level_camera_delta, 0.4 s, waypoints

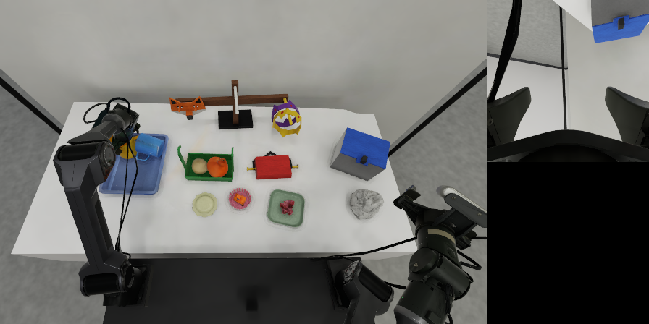R 451 530 164, 56 48 67, -75 -4 66, 97. L -451 785 488, -46 88 14, -35 -3 -94, 92. Camera 859, 2 89 46, 100 -2 0

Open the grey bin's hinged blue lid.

R500502509503499504495 L502493499501500500501
